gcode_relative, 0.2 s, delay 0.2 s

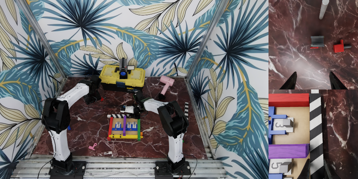R 330 -42 29, 3 55 -84, 100 -1 2, 22. L 419 227 87, 20 19 -96, 53 -85 -5, 57. Camera -109 -63 898, 62 -1 -79, 0 -100 2

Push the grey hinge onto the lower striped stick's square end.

T1 G91 G1 X0.0 Y0.0 Z0.0 A0.0 B0.0 C0.0 S9.4
T2 G91 G1 X1.6 Y1.1 Z-6.3 A-0.1 B0.0 C-0.1 S57.6
